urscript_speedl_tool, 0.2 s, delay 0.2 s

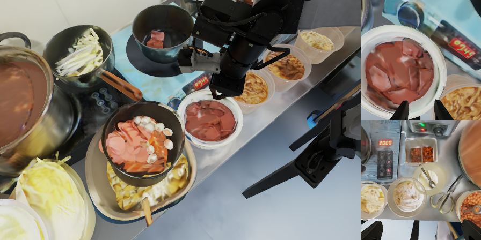R 615 277 721, -31 89 34, 76 1 66, 92. L 93 439 305, -16 98 8, 26 -4 96, 31. Camera 591, 0 89 45, 100 0 0

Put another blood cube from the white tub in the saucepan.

speedl(in_tool([0.000, 0.000, 0.000, 0.00, 0.00, 0.00]), a=5) # right
rq_move(0) # right
speedl(in_tool([-0.005, -0.008, 0.031, 0.00, -0.02, 0.01]), a=5) # left
rq_move(167) # left
